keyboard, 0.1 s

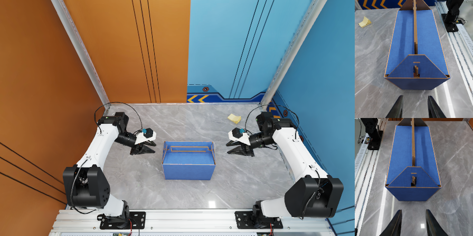R 224 648 375, -80 60 5, 4 -3 100, 35. L -120 660 386, 81 59 -3, -6 3 -100, 33. Camera 875, -1 76 65, 100 1 0

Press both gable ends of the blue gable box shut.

R> d3 r2
